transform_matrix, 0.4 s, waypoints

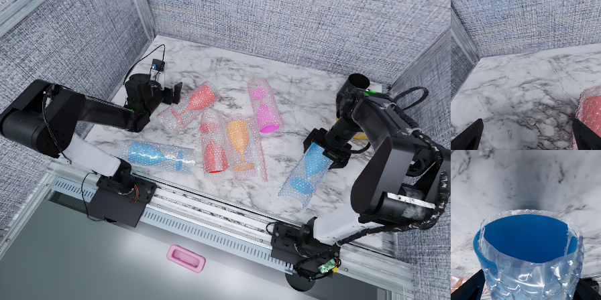R 261 -285 85, -15 6 -99, -38 -93 1, 86. L 387 298 123, 95 6 -30, 2 -99 -14, 93. Camera -91 -80 710, 41 13 -90, 30 -95 0
right matrix: 0.913 -0.377 -0.153 0.261 -0.373 -0.926 0.057 -0.285 -0.163 0.005 -0.987 0.085; gripper: 0.086
left matrix: 0.302 0.021 0.953 0.387 -0.129 -0.990 0.063 0.298 0.944 -0.142 -0.296 0.123; gripper: 0.093

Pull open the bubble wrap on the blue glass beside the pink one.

right matrix: 0.906 -0.401 -0.135 0.264 -0.397 -0.916 0.060 -0.284 -0.147 -0.001 -0.989 0.085; gripper: 0.084
left matrix: 0.302 0.021 0.953 0.387 -0.129 -0.990 0.063 0.298 0.945 -0.142 -0.296 0.123
